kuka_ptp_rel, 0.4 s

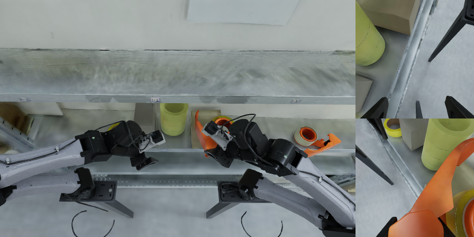R joints 51 33 46 -59 -2 -5, 113 -152 208, 39 56 -73, 83 -55 2, 47. L joints -62 56 36 -30 7 7, 118 56 137, 20 -62 -76, -95 -31 0, 75. Camera -165 -22 869, 51 -2 -86, 0 -100 2

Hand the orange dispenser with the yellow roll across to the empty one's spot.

R: PTP_REL {A1 -20.56, A2 -2.95, A3 -3.85, A4 1.72, A5 -5.86, A6 -5.45}
R: GRIP(1.7)
L: PTP_REL {A1 0.41, A2 0.08, A3 0.06, A4 -0.04, A5 0.54, A6 0.10}
L: GRIP(75.6)
